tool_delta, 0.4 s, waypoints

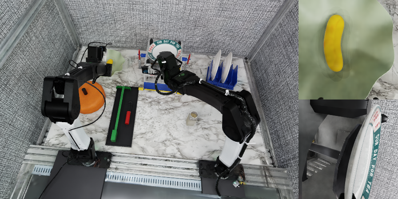R 88 648 605, -3 45 89, -8 -89 44, 5. L -230 755 645, 7 77 64, 100 -1 -10, 49. Camera 871, 1 86 51, 100 -1 0

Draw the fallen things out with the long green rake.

R498532486491501506495 L467521451501502499501
